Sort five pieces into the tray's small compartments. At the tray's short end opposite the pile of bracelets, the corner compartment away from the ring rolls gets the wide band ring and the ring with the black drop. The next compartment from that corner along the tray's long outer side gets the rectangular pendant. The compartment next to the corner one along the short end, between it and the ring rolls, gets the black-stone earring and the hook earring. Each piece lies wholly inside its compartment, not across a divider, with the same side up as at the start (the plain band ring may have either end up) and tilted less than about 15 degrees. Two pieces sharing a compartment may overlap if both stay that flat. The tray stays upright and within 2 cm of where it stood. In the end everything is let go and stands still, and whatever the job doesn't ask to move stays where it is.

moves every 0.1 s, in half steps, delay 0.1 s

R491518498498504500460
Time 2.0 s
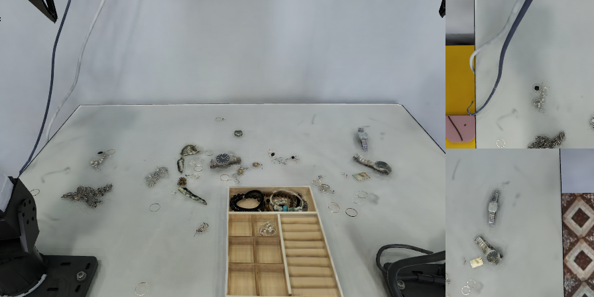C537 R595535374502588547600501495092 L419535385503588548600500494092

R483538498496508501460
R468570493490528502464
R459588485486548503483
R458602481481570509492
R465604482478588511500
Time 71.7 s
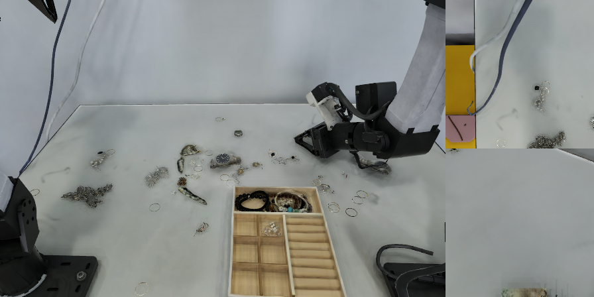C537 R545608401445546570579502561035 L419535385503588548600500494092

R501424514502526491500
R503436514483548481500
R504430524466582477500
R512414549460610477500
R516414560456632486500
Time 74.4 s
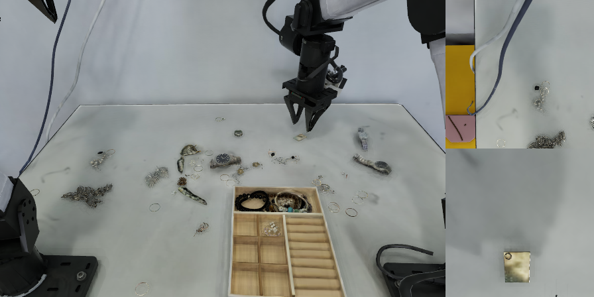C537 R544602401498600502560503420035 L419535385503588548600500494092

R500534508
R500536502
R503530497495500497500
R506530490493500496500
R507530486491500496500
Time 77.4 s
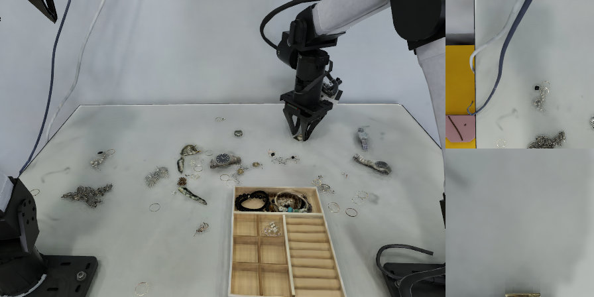C537 R545610403500600499560499420026 L419535385503588548600500494092

R498502500500498500495
R496502501502498500495
R497502503502498500495
hold
R497502503
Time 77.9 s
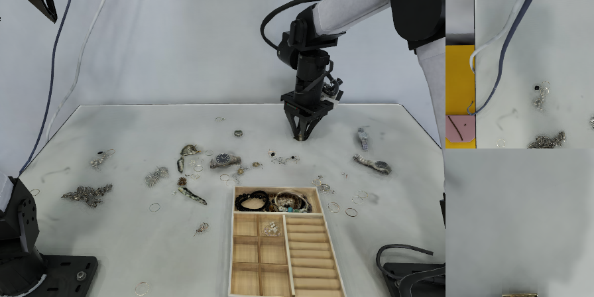C537 R545610402500600498559499420019 L419535385503588548600500494092

R497502503
R497502503
R495482505507498503495
R495462505509498504495
R495444505513498503495
R496428507515498505508
R484410494518494506500
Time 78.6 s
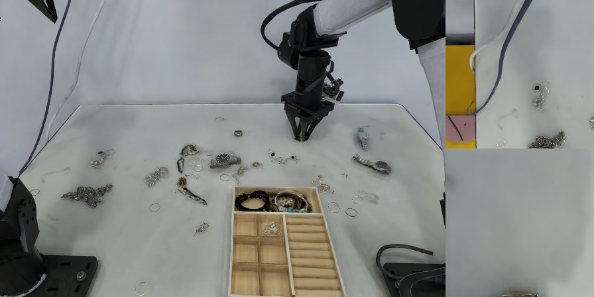C537 R545610401500600498559498420018 L419535385503588548600500494092

R475394483518490508500
R454400445518480508500
R434416411518468508500
R422434387514458509500
R422440387514454509500
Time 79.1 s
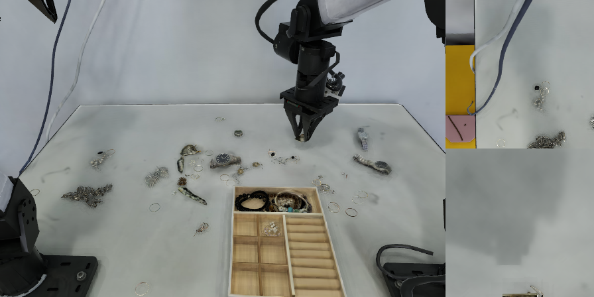C537 R541601386501600497568498427019 L419535385503588548600500494092

R425446390515452511500
R425448390515450513500
R424454389513450513500
R422458387511448514500
R421466385510450514500
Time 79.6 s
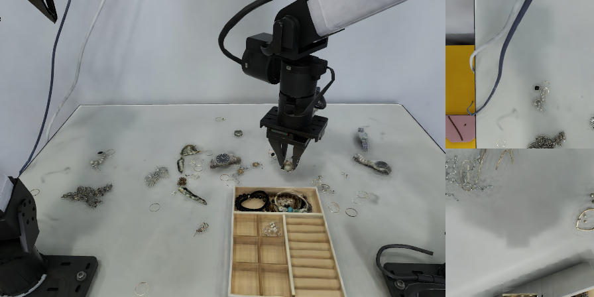C537 R528598359501600498589498454019 L419535385503588548600500494092

R421470383510452516500
R422470379508458517500
R421470375506464517500
R426474388506474517500
R431478399504484516500
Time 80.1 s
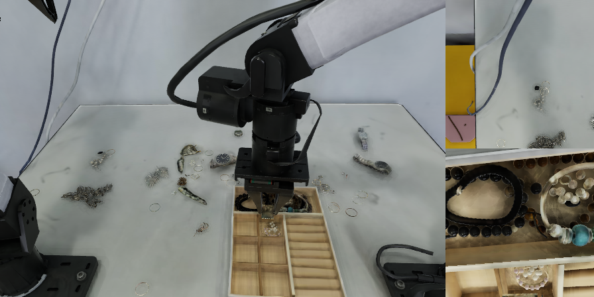C537 R516599332501600499599499488019 L419535385503588548600500494092

R450488436504496516500
R461498464503502514500
R474496488503506512500
R482490494502504508500
R481480496502502510500
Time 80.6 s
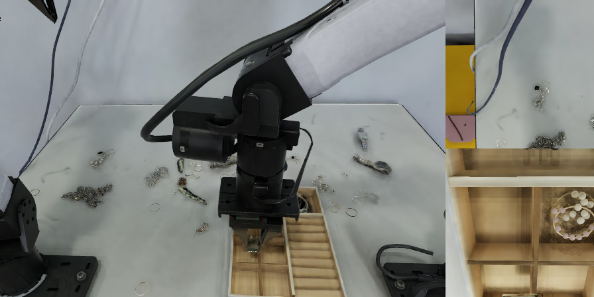C537 R510601321499600500600501493019 L419535385503588548600500494092

R479478499503502512500
R479478499503500512500
R479478499503500512500
R481478498502500510500
R484480500502500510500
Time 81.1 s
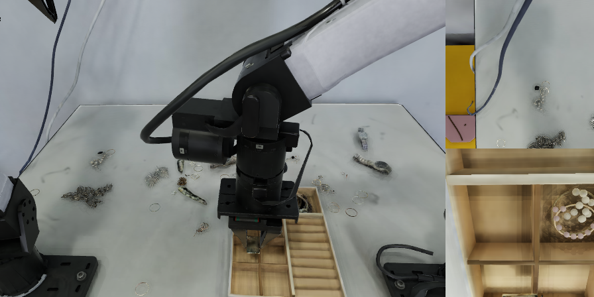C537 R510601320499600500600501493019 L419535385503588548600500494092

R484480502502500510500
R484482504502500508500
R488488503
R490492502
R494494501
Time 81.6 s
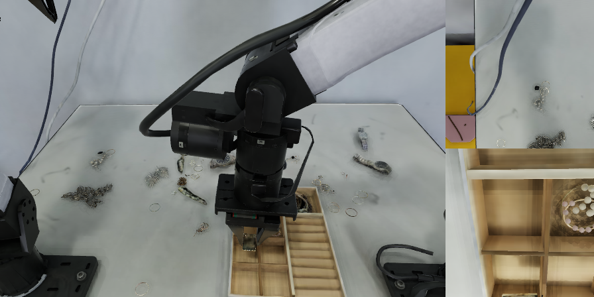C537 R508599320495600500600505493019 L419535385503588548600500494092

R496496501
hold
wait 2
R500512500500498498500
R498524500499496494500
R500530500498496492500
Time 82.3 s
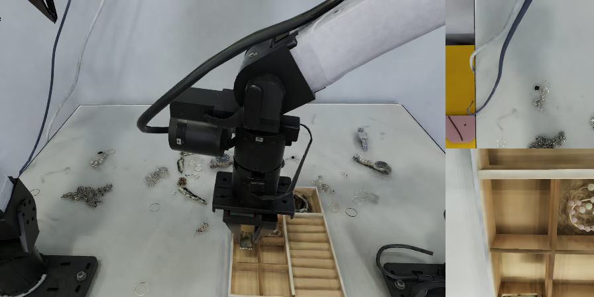C537 R507599321494600501600506493019 L419535385503588548600500494092

R500534500498496492500
R500532500498496492500
R504532499498496490500
R506534499498496490500
R504532499498496492500
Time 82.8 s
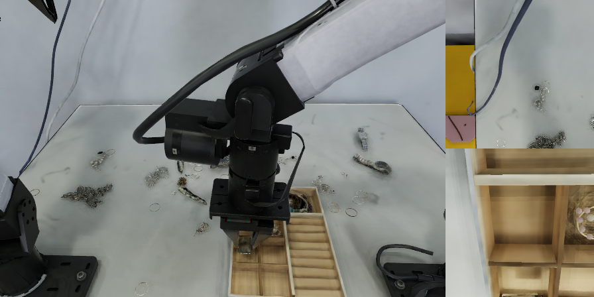C537 R507602321497600500600503493019 L419535385503588548600500494092

R502526500499496494500
R506522499498496492500
R506520499499496494500
R506518499499496494500
R506518499499496494500
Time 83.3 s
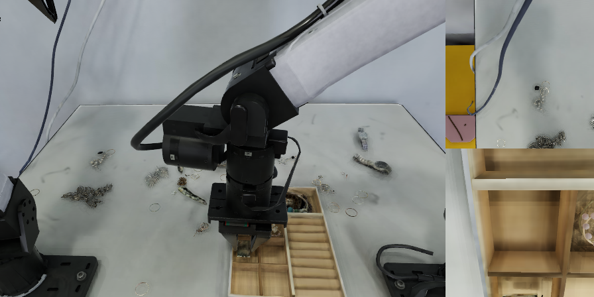C537 R507604321498600500600502493019 L419535385503588548600500494092

R506518499499496494500
R504514499
R504508499
R504504499
hold
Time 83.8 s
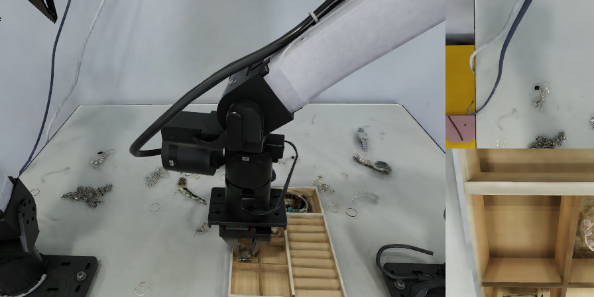C537 R507606321500600499600500495019 L419535385503588548600500494092

R504502499
R502502500
R504504499
R502502500
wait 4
R504508499
R502512500499502496500
R504516499
R504518499
R502510500500502498514
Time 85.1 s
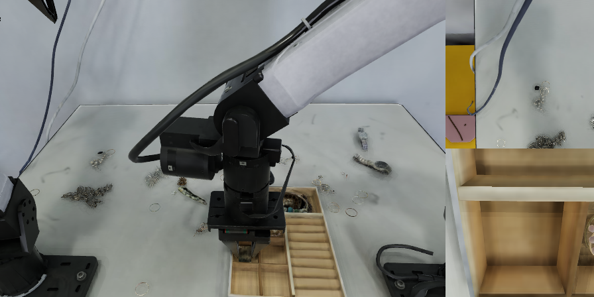C537 R507607321501600499600499495019 L419535385503588548600500494092

R504506499
R506504499500502498496
R506504499500500498495
R506504499
R506504499
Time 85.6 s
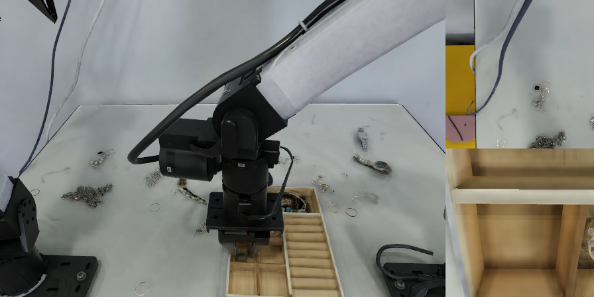C537 R507608321501600499600499495022 L419535385503588548600500494092

R506504499
R506504499
R502486500501500504500
R498468500502500510500
R498450500503500514500
R496434501504500518500
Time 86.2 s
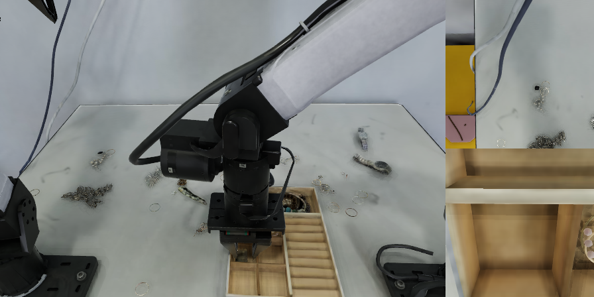C537 R507607321501600499600499495022 L419535385503588548600500494092

R504434524503498514511
R509440547502494510511
R518454594502486508506
R518458629502476510500
R519462648504464509500
